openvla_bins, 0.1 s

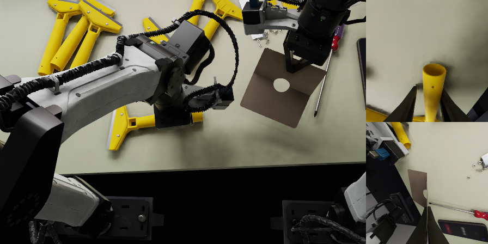R 193 -99 613, -12 54 83, 39 -74 54, 1. L -10 -17 720, 14 27 95, 10 95 -29, 42. Camera 697, -9 -28 -96

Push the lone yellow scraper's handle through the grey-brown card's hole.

128 128 128 128 128 128 0 125 129 128 128 140 125 115
